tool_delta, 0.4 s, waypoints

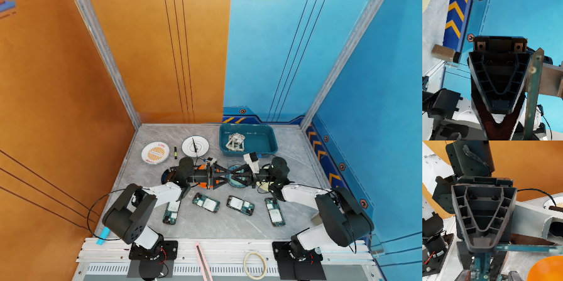R 99 663 374, -100 1 2, 2 28 96, 27. L 72 665 367, 100 3 0, 3 -96 29, 47. Camera 874, 0 76 65, 100 0 0

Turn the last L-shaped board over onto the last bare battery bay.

R495499446490494505501 L498492482515483521493
